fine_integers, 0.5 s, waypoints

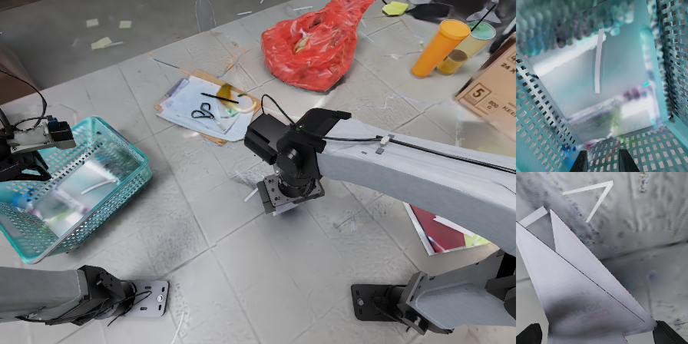R 215 -60 80, -1 -1 -100, 32 -95 0, 83. L 244 475 145, 0 0 -100, -82 -57 0, 25. Camera 58 7 558, 43 0 -90, 2 -100 0
21484,-6000,7995,30958,5026,-154,8257,24398,47534,14545,27801,-14554,-37,2486

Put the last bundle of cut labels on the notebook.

21426,-25063,8469,31011,4979,-247,7860,24585,27552,14514,28432,-13208,-167,2552
